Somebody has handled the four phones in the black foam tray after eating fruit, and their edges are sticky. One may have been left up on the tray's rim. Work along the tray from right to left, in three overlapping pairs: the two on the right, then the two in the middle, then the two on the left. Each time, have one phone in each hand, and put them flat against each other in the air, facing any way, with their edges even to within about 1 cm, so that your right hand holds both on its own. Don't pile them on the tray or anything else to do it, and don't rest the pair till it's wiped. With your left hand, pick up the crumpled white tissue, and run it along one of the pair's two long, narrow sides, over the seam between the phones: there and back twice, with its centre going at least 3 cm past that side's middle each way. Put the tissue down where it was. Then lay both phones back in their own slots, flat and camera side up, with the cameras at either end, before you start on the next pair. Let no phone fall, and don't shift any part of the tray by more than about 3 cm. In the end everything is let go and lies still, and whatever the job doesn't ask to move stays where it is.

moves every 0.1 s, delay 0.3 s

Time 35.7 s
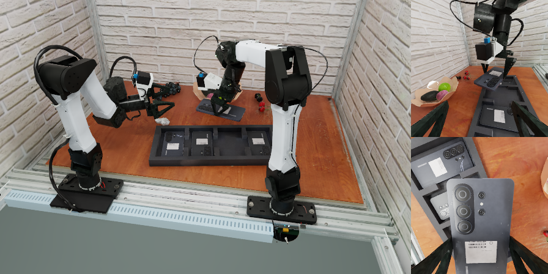C537 R512636479473595519525488596078 L473625477598492517518516403092

R487477495506480506490 L508491500504502499500
R491487492502489505490 L502495503
R492488494501493504490 L502496504
R492488496501495505490 L502496504
R492488496501496505490 L502496504
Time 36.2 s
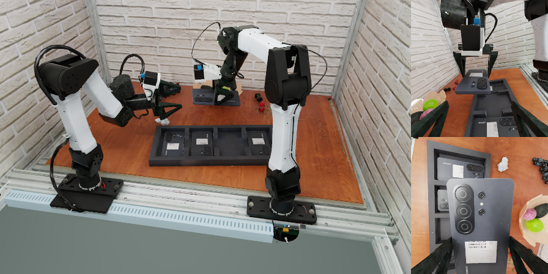C537 R509627479464592518491477597078 L479622472599490507510523403092

R493488498501498505490 L501497504
R495490499501499504490 L500499503
R496492499
R498495499
R500497499
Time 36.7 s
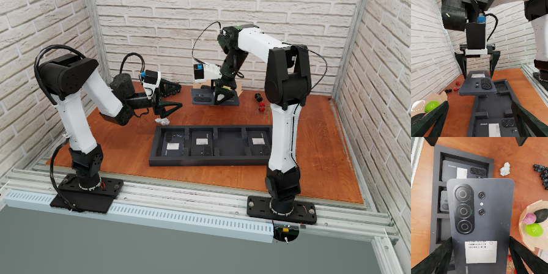C537 R508626478461590517488477597078 L480620473599490507510524403092

R501498500
R501498500
R500498500
R500498500
R500498500
R501498500
R501498500
R500498500
hold
hold
R501498500
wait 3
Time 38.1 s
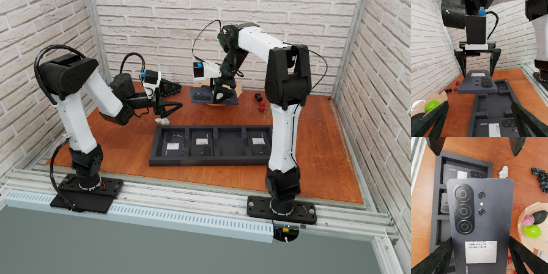C537 R507625478459590517488477597078 L480621473599490508510524403092

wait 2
L506501503499499500500
L512502507498498500500
L512502507
L510503505
L507502503
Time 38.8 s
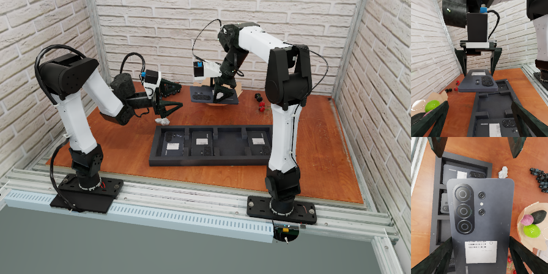C537 R507624478459590517489476596078 L481621474599490508511523403092

L507502502
L512502502
L515503503
L519504504
L520504504
